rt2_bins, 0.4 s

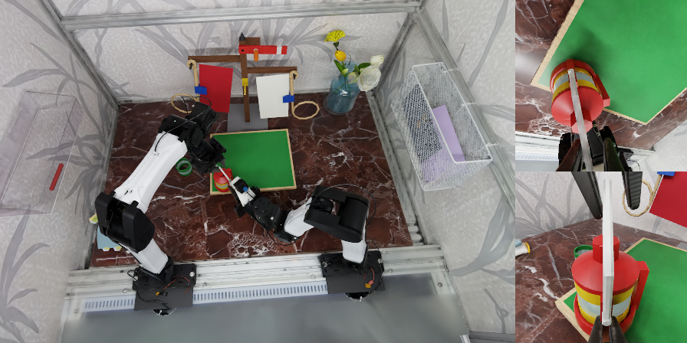R 255 73 111, 74 65 -16, 66 -75 1, 8. L 294 101 199, 5 -32 -95, 59 -75 29, 19. Camera -135 4 987, 45 -2 -89, -7 -100 -1

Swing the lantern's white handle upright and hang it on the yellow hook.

0 129 127 128 128 128 127 255 133 122 129 138 136 128 203
